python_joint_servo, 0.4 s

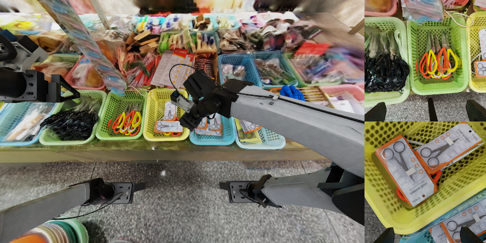R joints 41 97 76 -44 -7 -15, 289 -31 153, 23 37 -90, 84 -54 -1, 73. L joints 13 78 99 -85 7 12, 277 353 328, 47 -2 -88, -2 -100 2, 92. Camera 54 -11 575, 46 0 -89, -1 -100 -1
right.servo_j([0.713, 1.685, 1.321, -0.774, -0.128, -0.257])
right.gripper.move(0.073)
left.servo_j([0.230, 1.357, 1.734, -1.478, 0.125, 0.211])
left.gripper.move(0.092)

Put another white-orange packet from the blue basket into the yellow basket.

right.servo_j([0.611, 1.495, 1.155, -0.756, -0.001, 0.002])
right.gripper.move(0.072)
